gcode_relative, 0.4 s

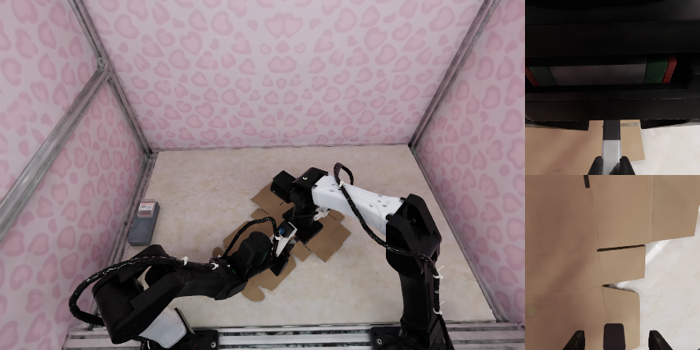R 269 -32 97, -4 1 -100, -77 -63 3, 44. L 243 3 96, 56 -69 -46, -78 -63 0, 12. Camera -131 72 866, 64 1 -76, -1 -100 -2

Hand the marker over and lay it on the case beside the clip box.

T1 G91 G1 X1.4 Y-6.9 Z39.0 A-0.1 B-0.1 C0.3 S44.7
T2 G91 G1 X-9.7 Y59.6 Z0.4 A0.3 B0.0 C5.6 S0.5
